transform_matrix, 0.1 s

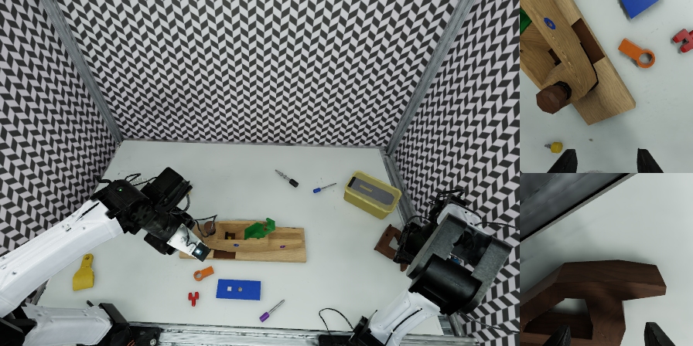R 258 -467 43, 12 15 -98, -88 48 -3, 54. L 208 151 176, 21 -16 -97, -82 52 -26, 45. Camera -110 -51 817, 65 2 -76, 4 -100 1
right matrix: -0.462 -0.878 0.121 0.258 -0.865 0.477 0.155 -0.467 -0.194 -0.033 -0.981 0.043; gripper: 0.054
left matrix: -0.541 -0.815 0.209 0.208 -0.841 0.517 -0.158 0.151 0.021 -0.261 -0.965 0.176; gripper: 0.045

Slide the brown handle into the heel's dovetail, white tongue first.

right matrix: -0.455 -0.885 0.103 0.259 -0.869 0.466 0.168 -0.463 -0.197 -0.013 -0.980 0.028; gripper: 0.055
left matrix: -0.541 -0.815 0.208 0.208 -0.841 0.517 -0.159 0.151 0.022 -0.261 -0.965 0.176
